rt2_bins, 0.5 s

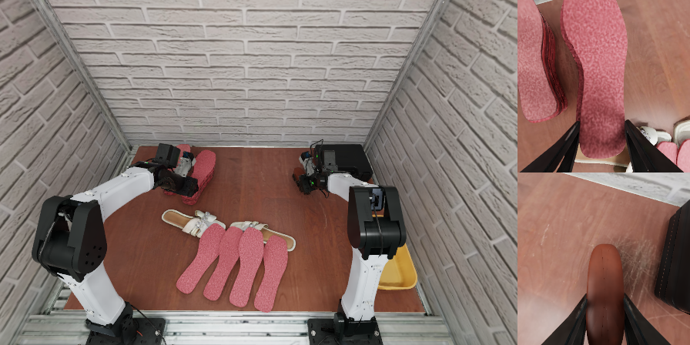R 512 -252 52, 57 23 -79, 37 -93 0, 43. L 443 201 100, 43 -16 -89, -32 -95 2, 57. Camera -52 -57 802, 63 -1 -78, 0 -100 1

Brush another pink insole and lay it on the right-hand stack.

0 128 127 128 128 128 128 177 128 128 128 128 128 127 131
